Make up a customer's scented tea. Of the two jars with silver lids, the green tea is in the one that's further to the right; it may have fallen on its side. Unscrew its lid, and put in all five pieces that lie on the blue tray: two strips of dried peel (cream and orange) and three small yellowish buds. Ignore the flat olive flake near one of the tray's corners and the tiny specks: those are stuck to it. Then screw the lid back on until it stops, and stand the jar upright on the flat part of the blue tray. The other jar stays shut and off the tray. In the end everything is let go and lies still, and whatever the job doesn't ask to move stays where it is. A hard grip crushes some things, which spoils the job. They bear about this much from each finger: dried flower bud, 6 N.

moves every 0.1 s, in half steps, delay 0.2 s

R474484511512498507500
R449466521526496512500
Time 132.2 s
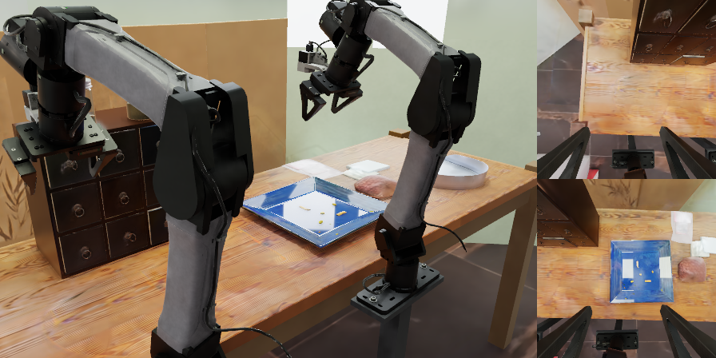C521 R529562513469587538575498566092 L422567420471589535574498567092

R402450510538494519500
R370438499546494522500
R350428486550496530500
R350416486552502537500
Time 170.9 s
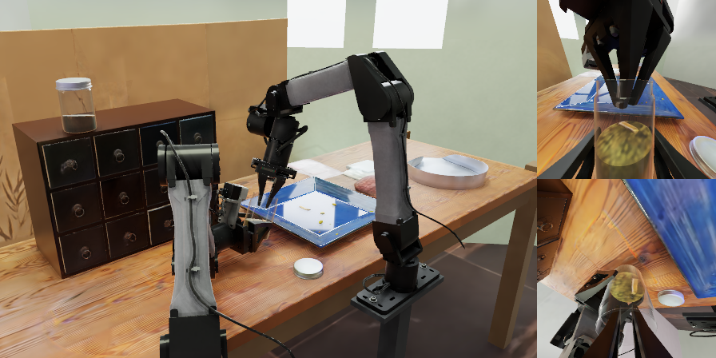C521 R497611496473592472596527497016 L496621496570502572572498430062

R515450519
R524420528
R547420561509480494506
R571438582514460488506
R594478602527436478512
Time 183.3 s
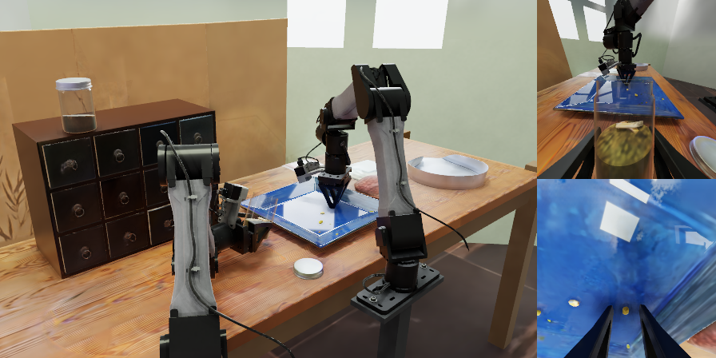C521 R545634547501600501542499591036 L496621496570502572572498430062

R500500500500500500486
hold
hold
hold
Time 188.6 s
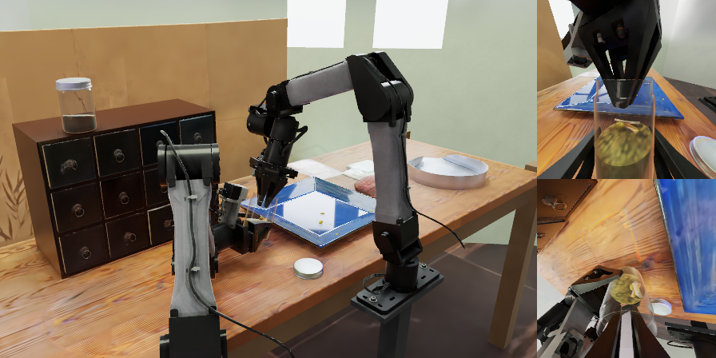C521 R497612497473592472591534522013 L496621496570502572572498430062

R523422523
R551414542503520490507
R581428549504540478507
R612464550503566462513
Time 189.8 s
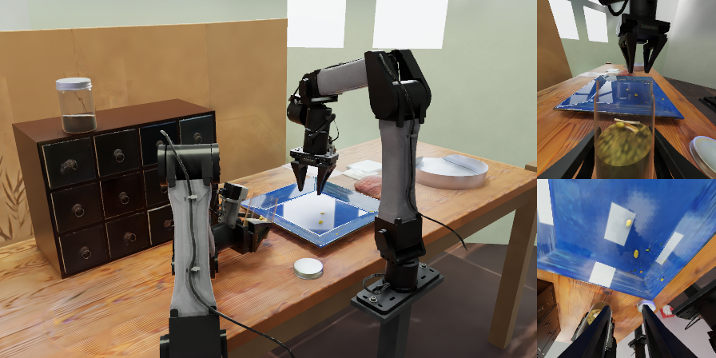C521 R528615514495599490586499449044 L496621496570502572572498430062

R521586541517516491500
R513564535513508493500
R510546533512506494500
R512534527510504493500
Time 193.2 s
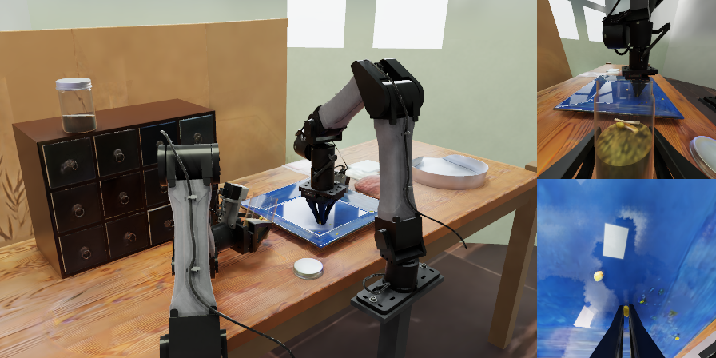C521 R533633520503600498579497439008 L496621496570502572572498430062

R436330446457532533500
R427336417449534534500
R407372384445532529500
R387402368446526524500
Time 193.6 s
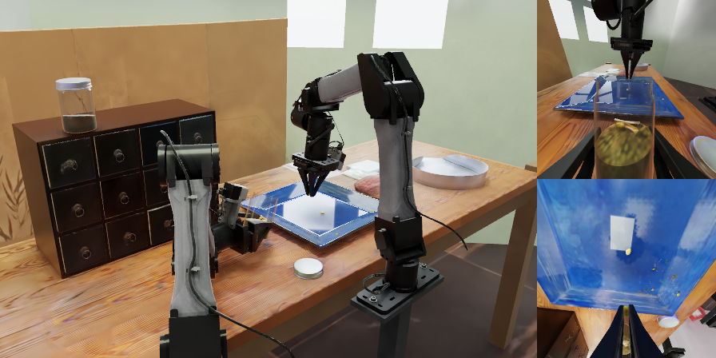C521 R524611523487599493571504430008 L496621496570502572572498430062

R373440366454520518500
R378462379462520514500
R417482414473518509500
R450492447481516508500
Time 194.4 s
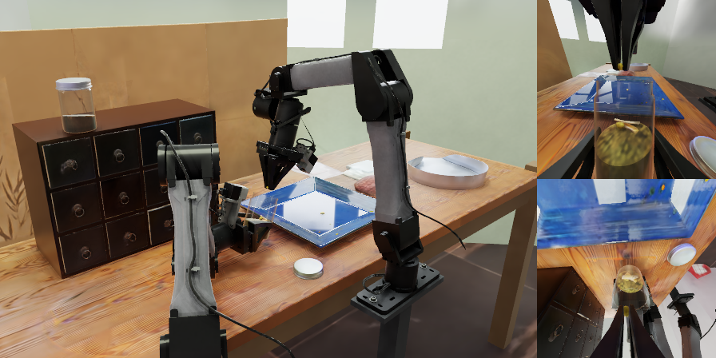C521 R500603503476594474562494421008 L496621496570502572572498430062

R493486480491502506500
R493486480491500506500
R495486481494500505500
R499488484495500504500
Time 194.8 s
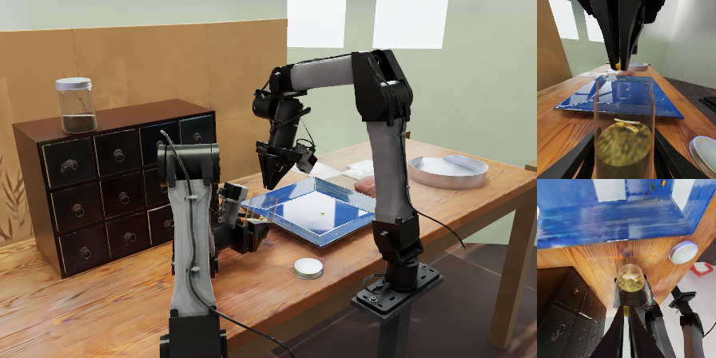C521 R500603502475593473561494421007 L496621496570502572572498430062

R501490488
R503492490
R506492492
R505494494
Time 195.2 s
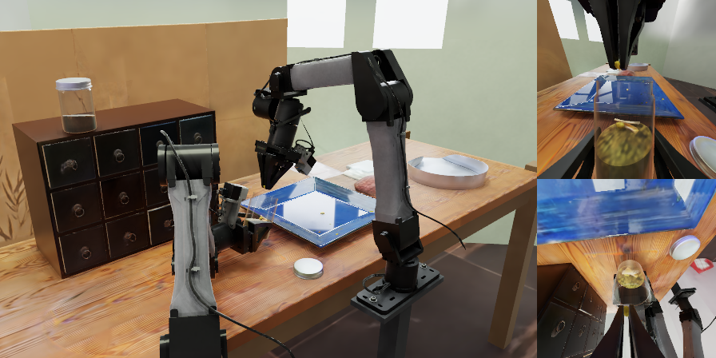C521 R499602501473592471560493421007 L496621496570502572572498430062

R504494495
R502494497
R501494498
R503494500
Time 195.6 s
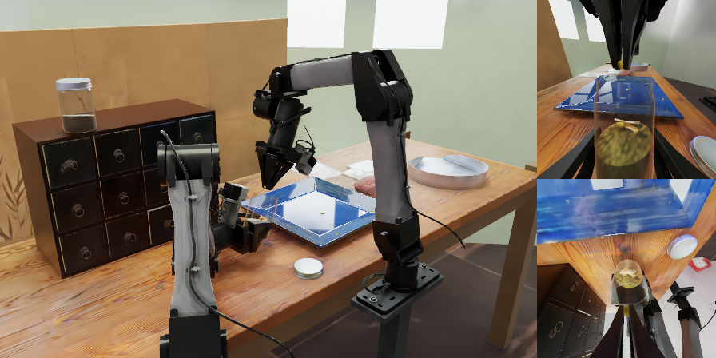C521 R499602500473592470560492421007 L496621496570502572572498430062

R502496501
hold
hold
hold
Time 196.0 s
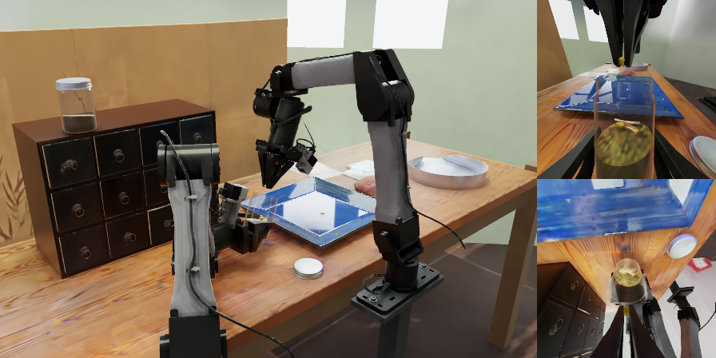C521 R499601500473592471561493421007 L496621496570502572572498430062

hold
R497516498
R493530492
R486540492
R477540497505500504500
R472538504508502506500
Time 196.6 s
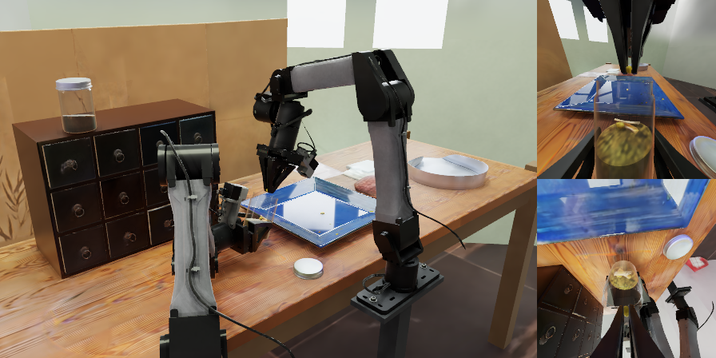C521 R501605497476591467561488422007 L496621496570502572572498430062

R470540507510502507500
R474528511510502507507
R478514516510502507507
R485506516506504505505
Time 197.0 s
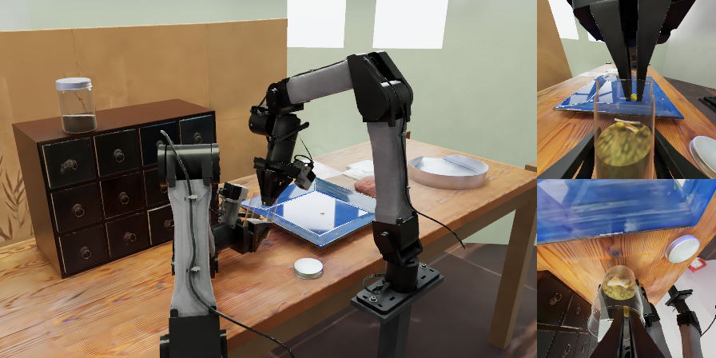C521 R498611495476591468561489422010 L496621496570502571571498430062

R490504513505502504500
R490504513505502504500
R490504513505502504500
R495492514
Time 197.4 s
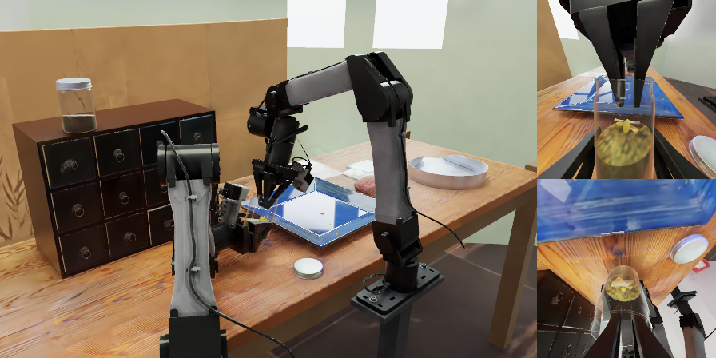C521 R498611496475592469561490421014 L496621496570502571571498430062

R501480516
R513450523
R521418531
R553416556508506493507
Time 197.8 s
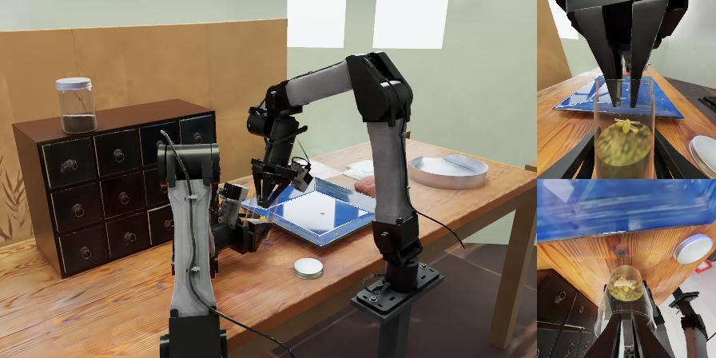C521 R497610497474592470561491421014 L496621496570502571571498430062

R585432570511510483507
R617470581514516468512
R631490592519518459509
R634516597521518456513
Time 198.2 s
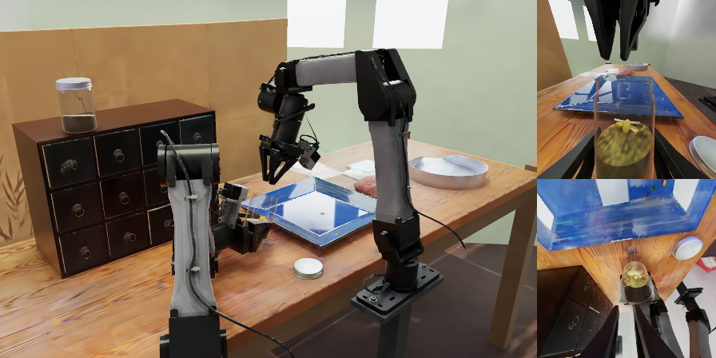C521 R505599509472594478552496415025 L496621496570502571572498430062

R634530602521518456509
R620568597519514459510
R606600591516510462506
R580632576513504470505
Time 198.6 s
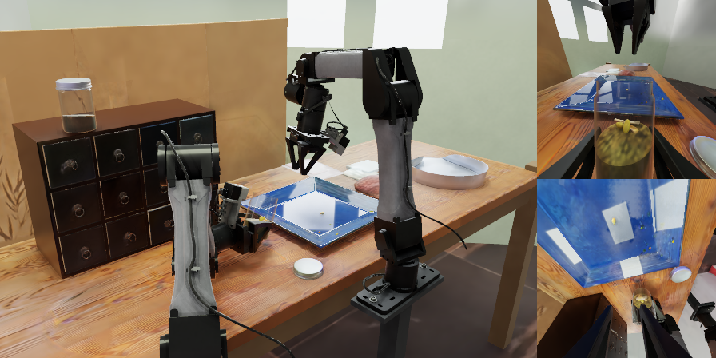C521 R524600523486599492538498408040 L496621496570502572572498430062

R562644567510502477500
R538628556511498486500
R522612550511496488500
R512584540510494493500
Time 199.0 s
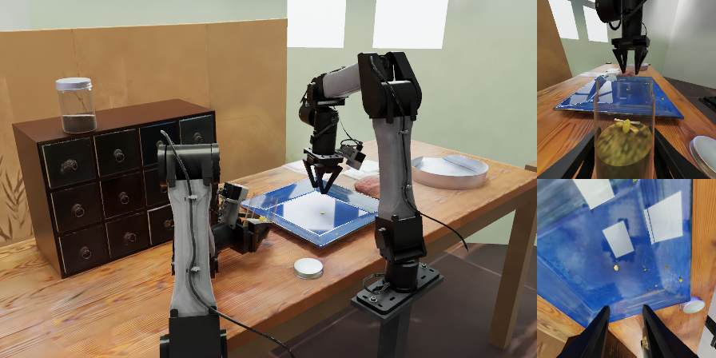C521 R534620529497600493533495406045 L496621496570502572572498430062

R510566533509494494500
R511552526506494495500
R513550520503494492500
R515540517502496491500
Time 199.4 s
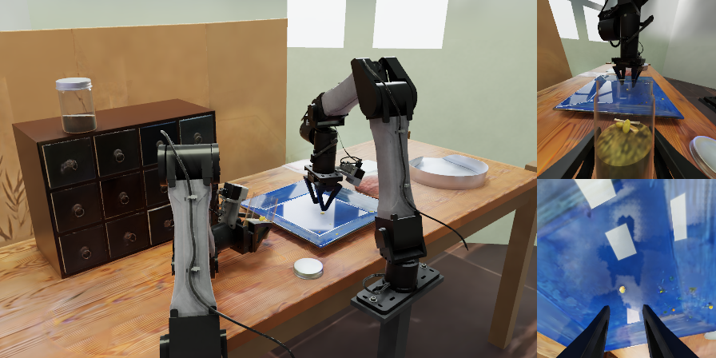C521 R533629532497600498534499406045 L496621496570502572572498430062

R517534511499496492500
R516526509499496492500
R517524508499496492500
R516524505497496490500
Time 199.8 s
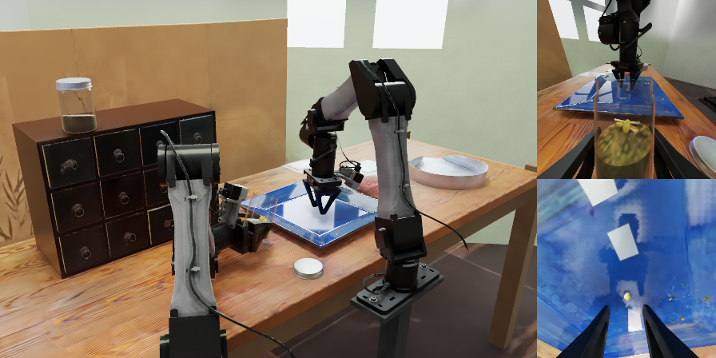C521 R533631533497600500534501406045 L496621496570502572572498430062

R518524503496496492500
R516520502496496492500
R512512504498496496500
R506504502
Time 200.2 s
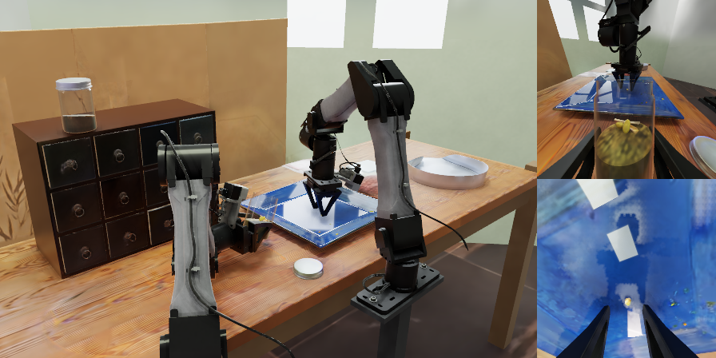C521 R535634534499600498534499406045 L496621496570502572572498430062

hold
hold
hold
hold
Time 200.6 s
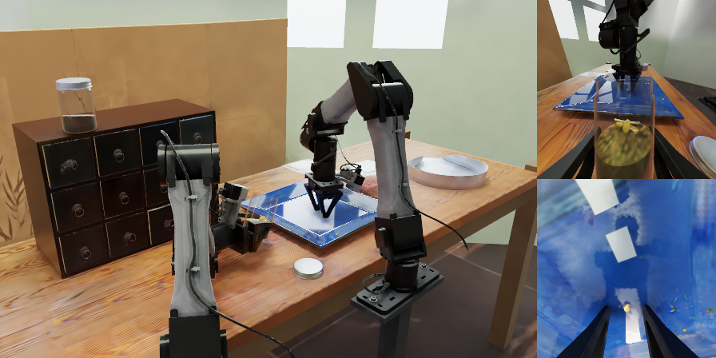C521 R535634534500600498536498407045 L496621496570502572572498430062

R502500501501502498464
R502500501501502498464
R499500502500502500481
hold
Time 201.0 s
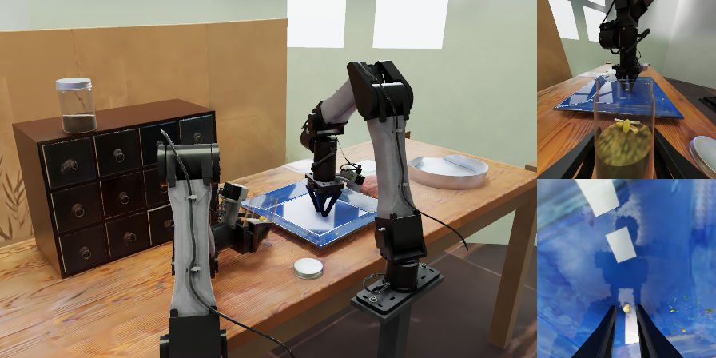C521 R536634534501600498536498407009 L496621496570502572572498430062

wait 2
R497480500
R497460500
R497460500
R497462500
R501470496
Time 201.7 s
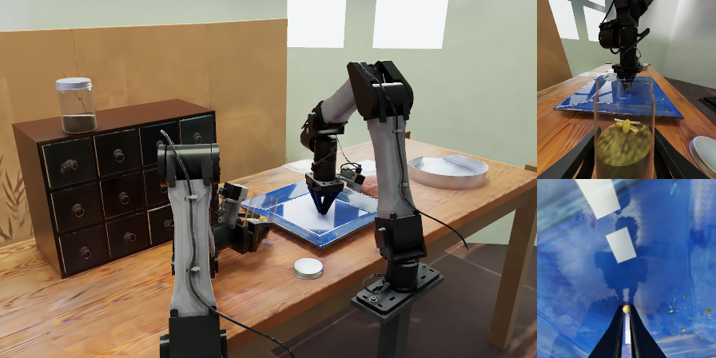C521 R535633535501600499536498407009 L496621496570502572572498430062

R500474493
R499474494
R500474497
R500476497
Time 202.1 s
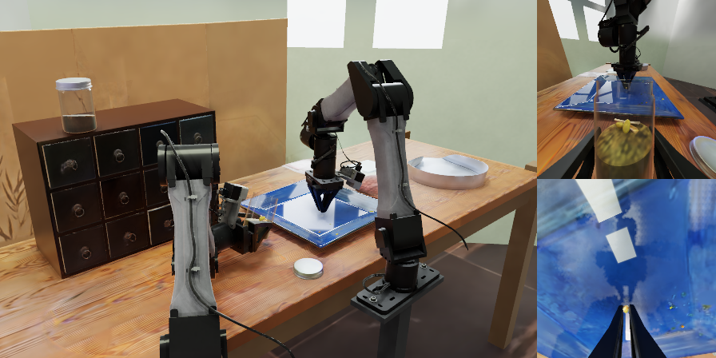C521 R535632534501600498536497407009 L496621496570502572572498430062

R498480499
R498484499
R497486500
R498488503
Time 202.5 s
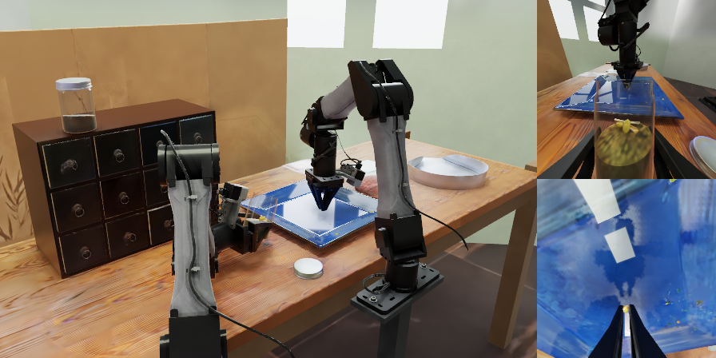C521 R536631534501600496536496407009 L496621496570502572572498430062

R498494503
hold
hold
hold
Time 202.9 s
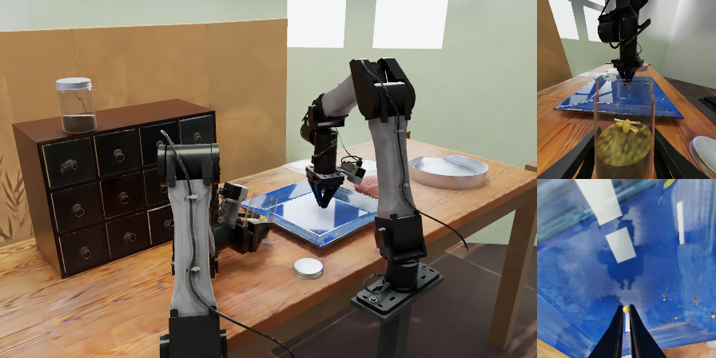C521 R536629534501600498536498407009 L496621496570502572572498430062

R492488497499496504500
R487474490496490509500
R473434477488478519500
R459400461481466528500
R442378441475456536500
R433374419470450540500
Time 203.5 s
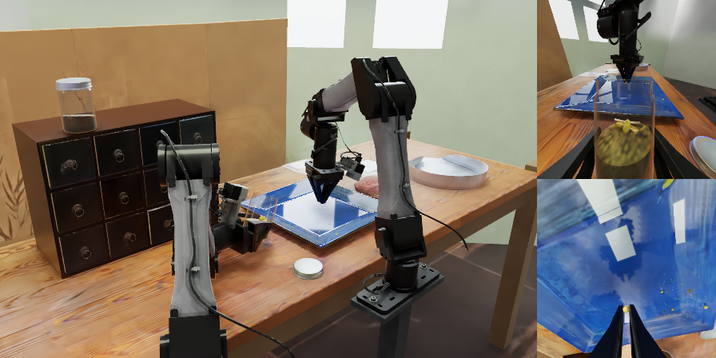C521 R533621534496600496540498408009 L496621496570502572572498430062

R418398390465452536500
R401418372466454532500
R387448358469462527500
R381466362476470522500
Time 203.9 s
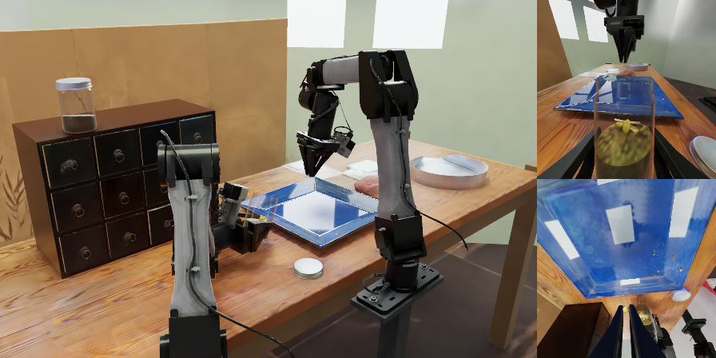C521 R522603525481597485558499418009 L496621496570502572572498430062

R391486376481482518500
R404506389482490514500
R436526426484498508500
R456534462490504507500
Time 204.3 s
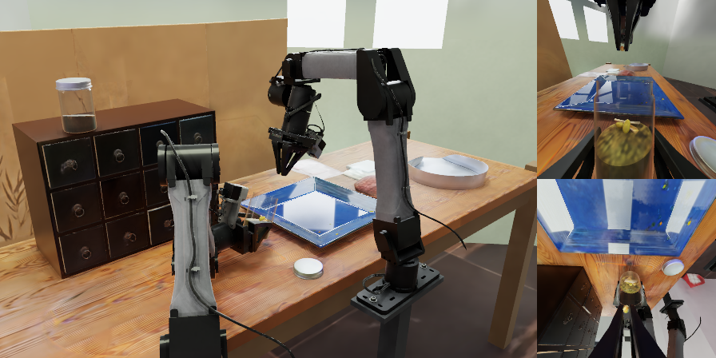C521 R505597505476594474571499429009 L496621496570502572572498430062

R473528487494506505500
R481520495495504506500
R482512497498502506500
R486512495498500506500
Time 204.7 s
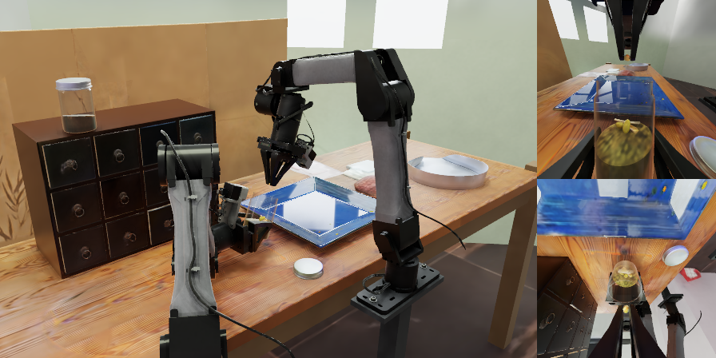C521 R501600501476593472570496428009 L496621496570502572572498430062

R488512493496498505500
R488512493496498505500
R490510493496498505500
R492510494
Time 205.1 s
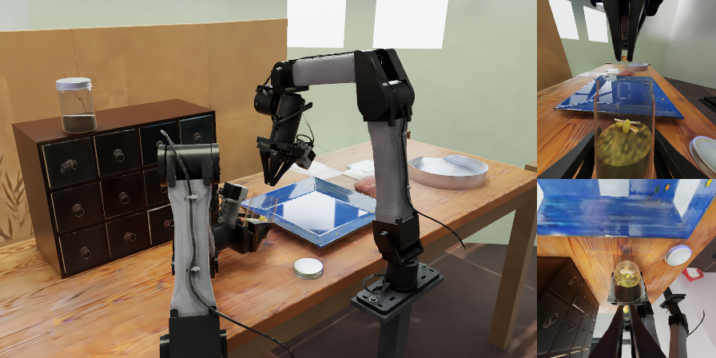C521 R501600501475593472569497428009 L496621496570502572572498430062

R495506496
R496502499
hold
hold
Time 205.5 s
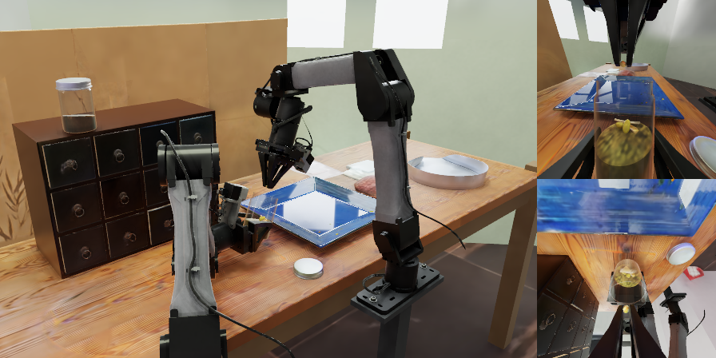C521 R500601500473592471569498428009 L496621496570502572572498430062

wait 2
R498516496
R493528492
R490540487
R486542489
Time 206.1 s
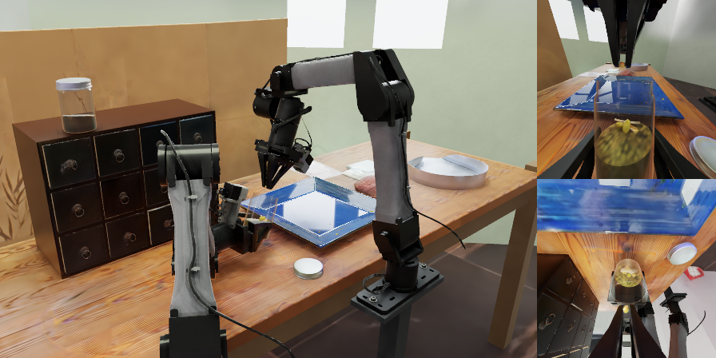C521 R499604499474592470570497429009 L496621496570502572572498430062

R483540492
R481540495
R484526501503504502507
R489512504503504502507
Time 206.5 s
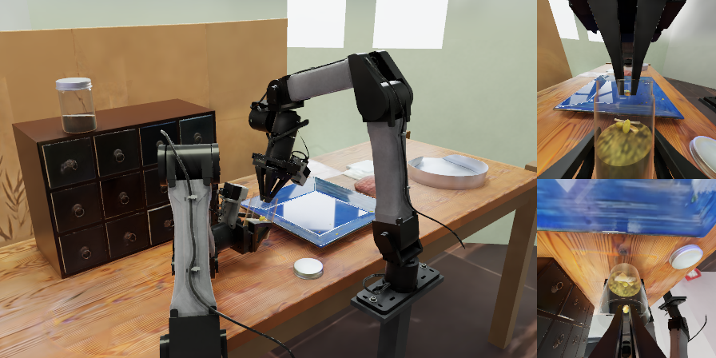C521 R498610497475592469571496430009 L496621496570502572572498430062

R494504508502504501505
R498502506
R500502503
hold
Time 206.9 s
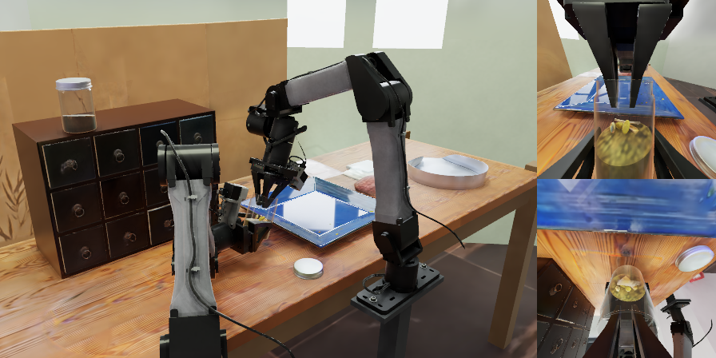C521 R496611497473592470571498429016 L496621496570502572572498430062

R504490505
R507480510
R517446518
R528414526
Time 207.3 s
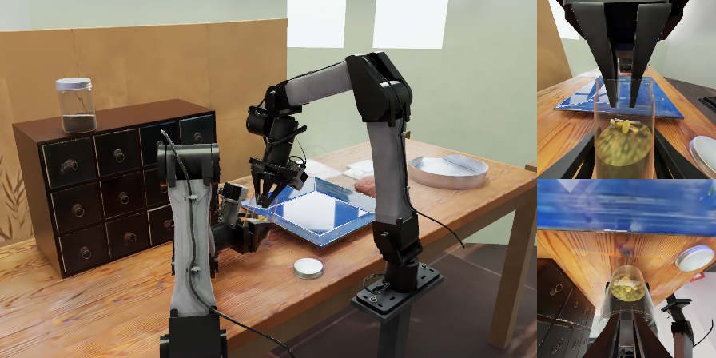C521 R496611497473592470570498429016 L496621496570502572572498430062

R553418490509488492520
R579442442517474481520
R601476394525460471532
R609492377533454467522
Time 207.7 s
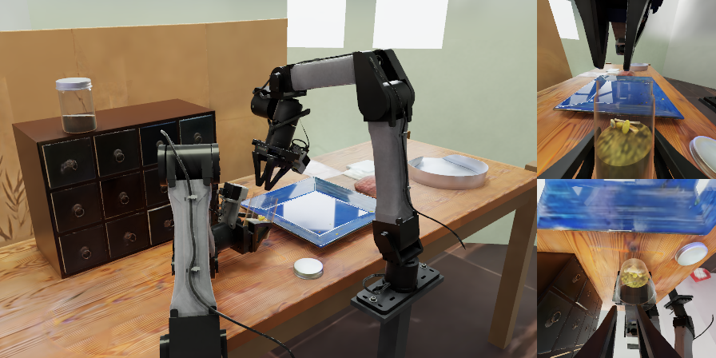C521 R499601499472593475570502429035 L496621496570502572572498430062

R609520384537454465533
R604542400541456463522
R585586431537464468522
R565618461535474474511
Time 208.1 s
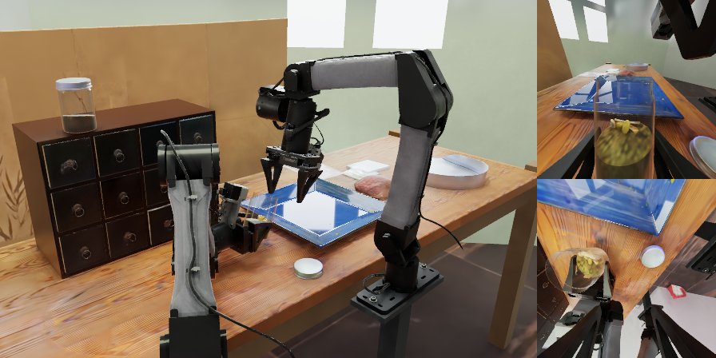C521 R513601476489598484587502450078 L496621496570502572572498430062

R534622498529488485508
R505610519526496495500
R485572529524500505500
R483550529519500505500
